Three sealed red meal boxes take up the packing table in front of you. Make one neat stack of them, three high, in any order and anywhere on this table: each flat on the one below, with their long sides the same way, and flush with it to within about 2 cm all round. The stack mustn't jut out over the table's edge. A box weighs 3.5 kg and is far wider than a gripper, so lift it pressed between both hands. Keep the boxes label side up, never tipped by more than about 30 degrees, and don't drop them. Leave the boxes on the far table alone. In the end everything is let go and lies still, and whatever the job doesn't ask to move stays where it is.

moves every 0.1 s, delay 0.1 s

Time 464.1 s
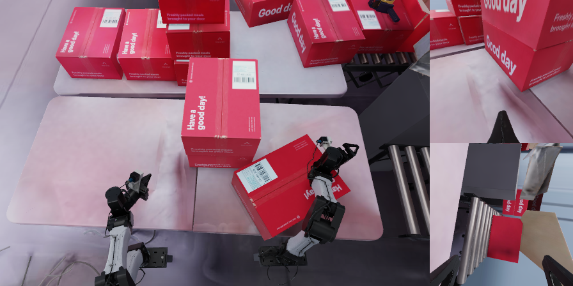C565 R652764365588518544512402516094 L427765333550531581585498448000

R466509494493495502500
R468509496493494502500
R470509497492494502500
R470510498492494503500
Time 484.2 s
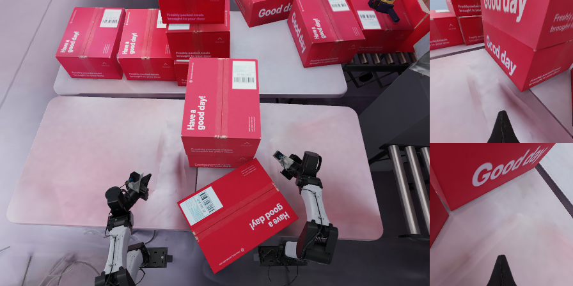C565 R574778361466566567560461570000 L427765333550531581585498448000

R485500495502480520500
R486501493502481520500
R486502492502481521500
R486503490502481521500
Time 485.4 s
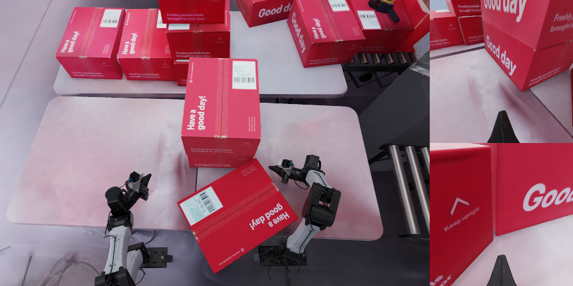C565 R563790354412529538537492592000 L427765333550531581585498448000

R479490494502493519500
R483490496502495516500
R487490495501496512500
R490491494500497509500
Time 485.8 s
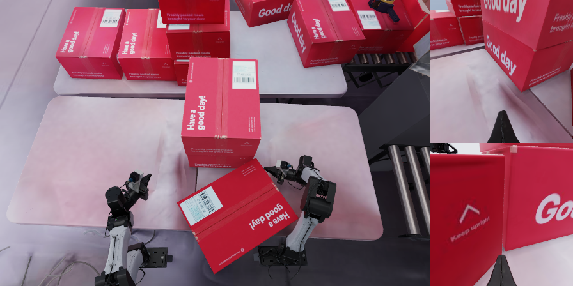C565 R558790353406515532531495595000 L427765333550531581585498448000

R491491494500498506500
R491493492499498505500
R490494492499498505500
R493493493499498504500
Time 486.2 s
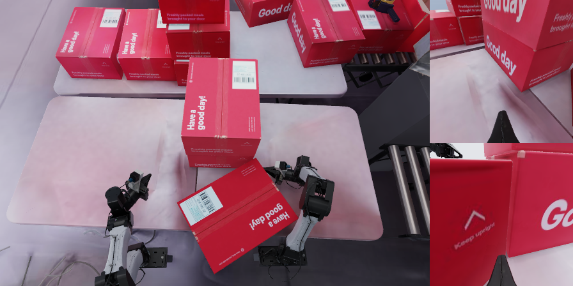C565 R556790352405512529529494596000 L427765333550531581585498448000

R495492494499499504500
R498492496499500504500
R498492497499500504500
R498492497499500504500
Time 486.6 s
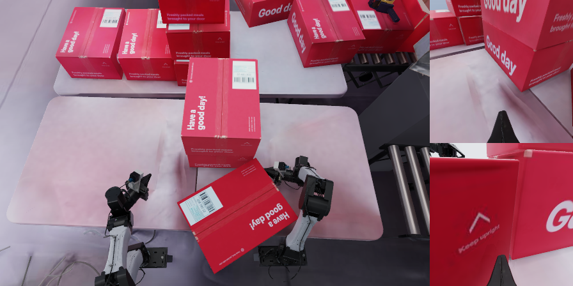C565 R555790351405512528528495596000 L427765333550531581585498448000

R498492497499500504500
R498492497499500504500
R498492497499500504500
R498493497499500504500
R499495497
R499497497
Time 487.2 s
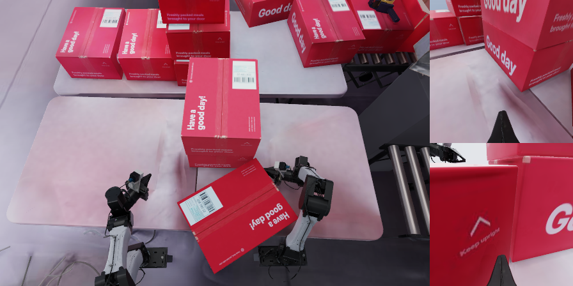C565 R554789351405510528528496596000 L427765333550531581585498448000

R499498498
R499499498
R500499499
hold
hold
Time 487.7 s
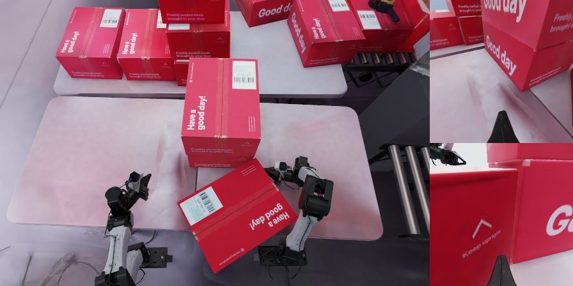C565 R554788351404509528528496596000 L427765333550531581585498448000

hold
hold
hold
R496497498
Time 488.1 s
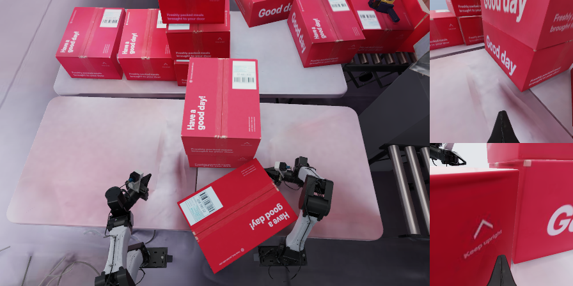C565 R554788351404509528528497596000 L427765333550531581585498448000

R493495496500499499500
R490495495500498499500
R491494497
R493496497500498499500
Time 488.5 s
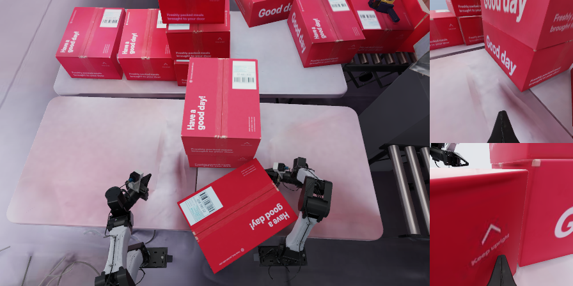C565 R552788349404509527526498596000 L427765333550531581585498448000

R493499496
R492500494497498500500
R490500492496497500500
R488500491495496500500
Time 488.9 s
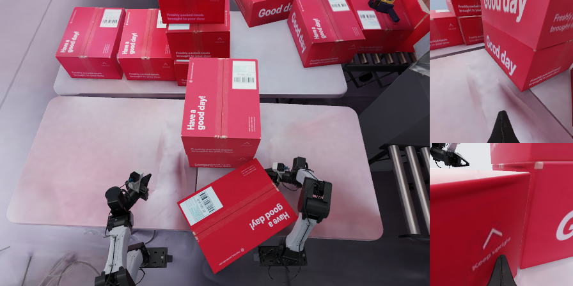C565 R551788349404508526526498596000 L427765333550531581585498448000

R486501489494496500500
R485501489494495500500
R483501490494495501500
R481501490494494501500
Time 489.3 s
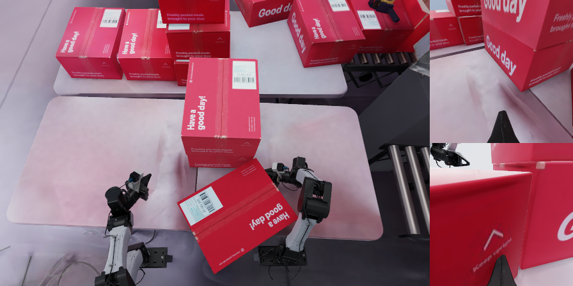C565 R551788349404509526526498597000 L427765333550531581585498448000

R479501490494494501500
R478501490494493501500
R476501489494492501500
R474501489495492501500
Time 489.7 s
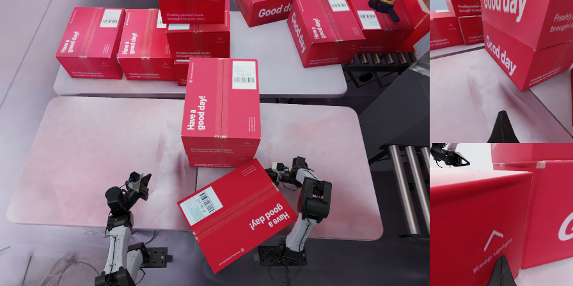C565 R551788349404510525526499597000 L427765333550531581585498448000

R472501489495491502500
R471501488495491502500
R471501488494491502500
R471501487494491503500
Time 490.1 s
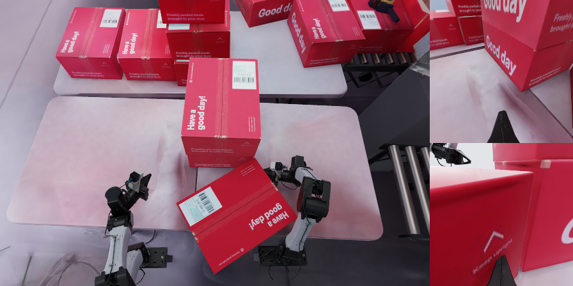C565 R549788349403511523523498597000 L427765333550531581585498448000

R471501486493491503500
R470501486493491503500
R470501486493491503500
R470501486493491503500
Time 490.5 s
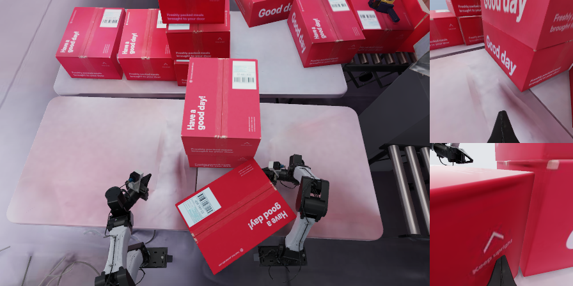C565 R547788349403512521521498598000 L427765333550531581585498448000

R470501486493491504500
R470501486493491504500
R470501486493491504500
R470501486493491504500
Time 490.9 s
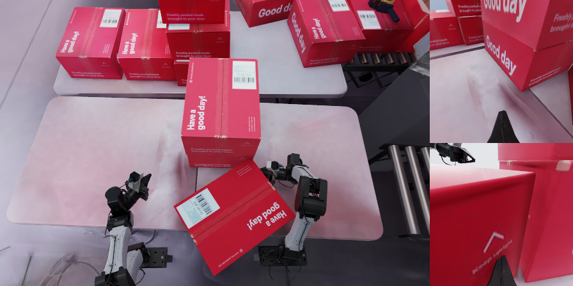C565 R545788349403512519519497598000 L427765333550531581585498448000

R470501485493491504500
R470501485493491504500
R470501485493491503500
R469501485493491503500
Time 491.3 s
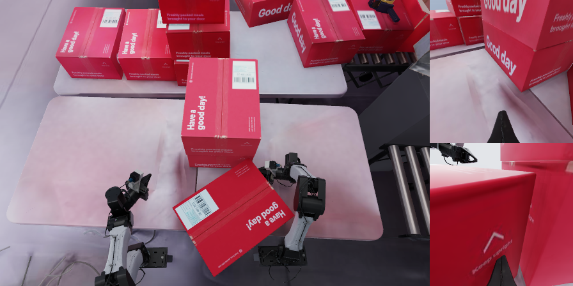C565 R543788349402512517516497599000 L427765333550531581585498448000

R469501485493491503500
R470501485493491504500
R470501485493491503500
R470501485493491503500
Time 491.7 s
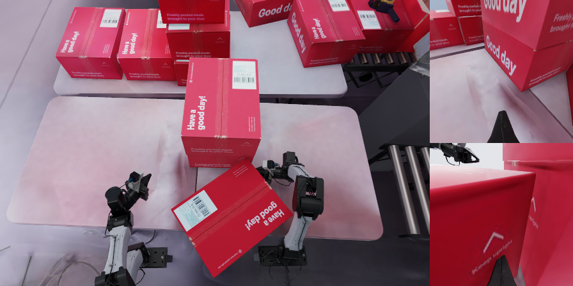C565 R541788349402512515514497599000 L427765333550531581585498448000

R470501485493490503500
R470501485493490504500
R471501484493491504500
R471501483494491503500
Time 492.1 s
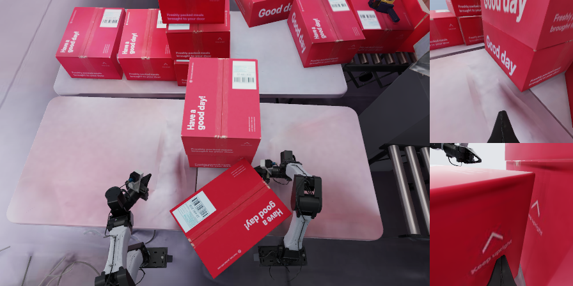C565 R538788350401512512511498599000 L427765333550531581585498448000

R470501483494491503500
R469501483494490503500
R469501483494490503500
R470500483493491503500
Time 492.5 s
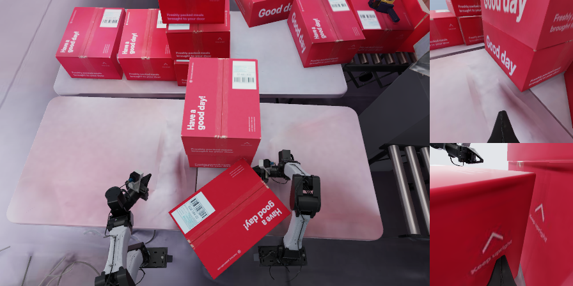C565 R536788350401511509509497600000 L427765333550531581585498448000

R471500482493491503500
R471500482493491503500
R470501482494491503500
R469501482494490503500
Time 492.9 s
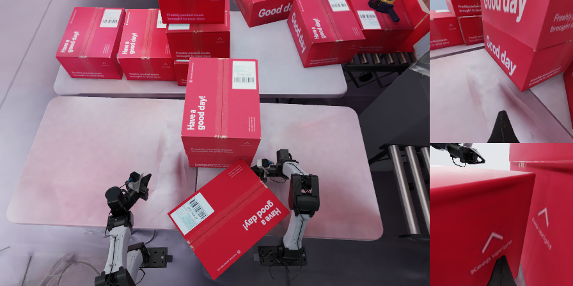C565 R535788350401511507507497600000 L427765333550531581585498448000

R470500482493491503500
R470500483493491503500
R471500482493491503500
R470500482493491503500
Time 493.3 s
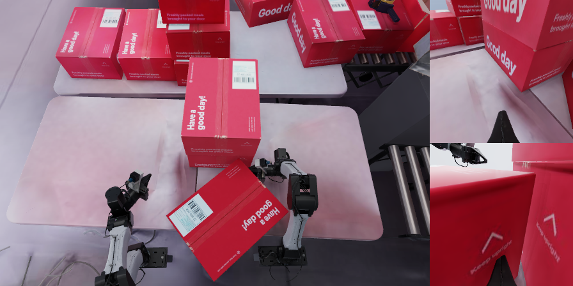C565 R532788349401511505505497600000 L427765333550531581585498448000

R470500482494490503500
R470500482493491503500
R470500482493491503500
R471500482493491503500
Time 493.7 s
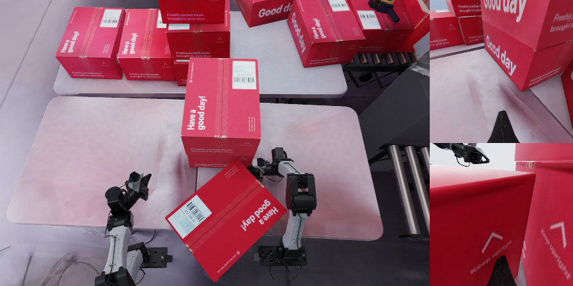C565 R530788349401511503502498600000 L427765333550531581585498448000

R471500482494491503500
R473500482494491503500
R475500482494492503500
R476500482494492503500
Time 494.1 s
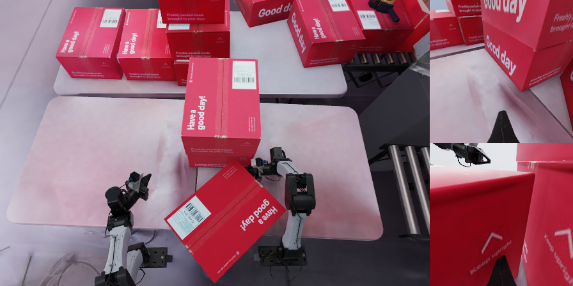C565 R528788349401511501501498600000 L427765333550531581585498448000

R477500482494492503500
R477500482494492503500
R477500482494493503500
R477500482494493503500
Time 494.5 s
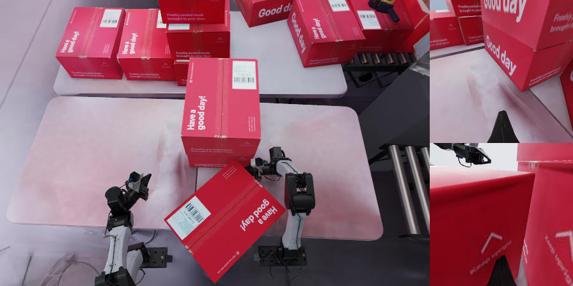C565 R528788349401511501501498600000 L427765333550531581585498448000

R477500482494493503500
R477500482495493503500
R477500482496493502500
R477500482496492502500
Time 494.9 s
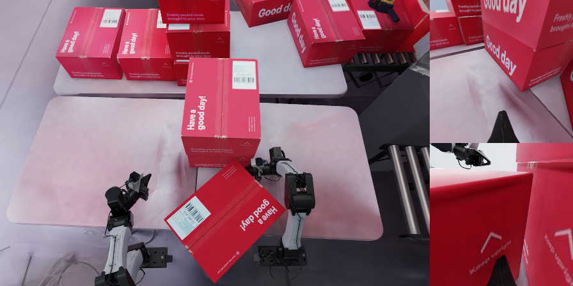C565 R528788349400509501501500600000 L427765333550531581585498448000

R477500482496492501500
R478500482496492501500
R478500482496492501500
R478500482495493502500
